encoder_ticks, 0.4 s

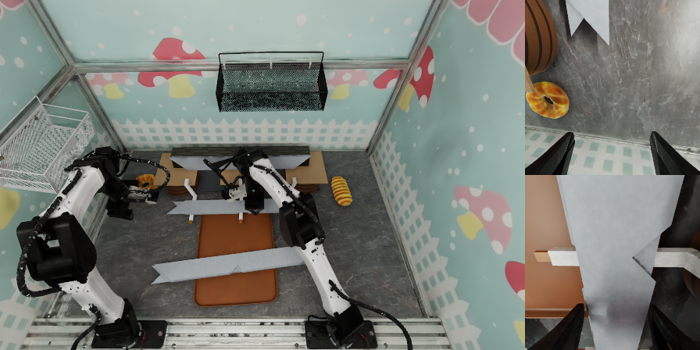R joints 31 147 142 -85 0 -61, 419 -50 51, -2 -2 -100, 100 3 -2, 64. L joints 10 103 88 -66 2 101, 363 367 130, 15 0 -99, -99 -1 -15, 78. Camera -119 -75 894, 63 0 -78, 0 -100 0
2397,3725,3661,1083,2048,1359,64,2163,3215,3050,1296,2069,3197,78

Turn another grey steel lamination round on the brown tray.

2397,3725,3665,1083,2048,1359,62,2163,3215,3050,1296,2069,3197,78
